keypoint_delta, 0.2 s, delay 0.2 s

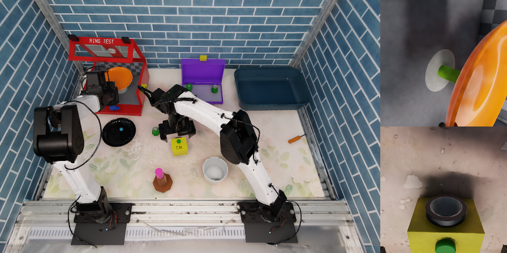R -43 759 400, 1 100 -9, 98 1 21, 90. L -344 741 635, -2 65 76, -2 -76 65, 4. Camera 833, 1 86 51, 100 -1 0

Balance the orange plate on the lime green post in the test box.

R501521497495500502504500499 L499509500500508494500501500
